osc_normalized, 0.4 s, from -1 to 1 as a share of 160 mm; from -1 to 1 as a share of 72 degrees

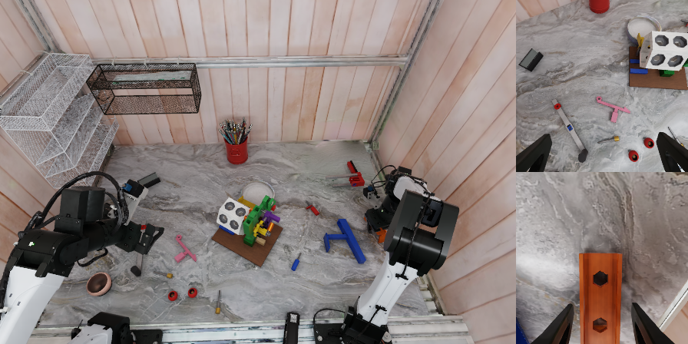R 313 -464 22, 2 -2 -100, 24 -97 2, 53. L 231 229 240, 59 -31 -74, -47 -88 0, 99. Camera -115 -55 858, 63 -1 -77, -3 -100 -1

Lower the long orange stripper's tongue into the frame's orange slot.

[0.000, 0.001, 0.000, -0.004, -0.003, 0.004, 0.68, 0.000, 0.000, 0.000, 0.000, 0.000, 0.000, -0.85]
